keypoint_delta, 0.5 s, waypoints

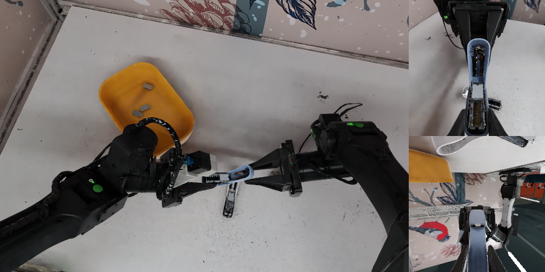R 94 616 154, -98 16 -9, 10 0 -100, 24. L 9 626 147, 87 49 8, 10 0 -100, 27. Camera 760, 0 93 36, 100 0 0

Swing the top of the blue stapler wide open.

R500502502500498495499498504 L501500499495503528500503474
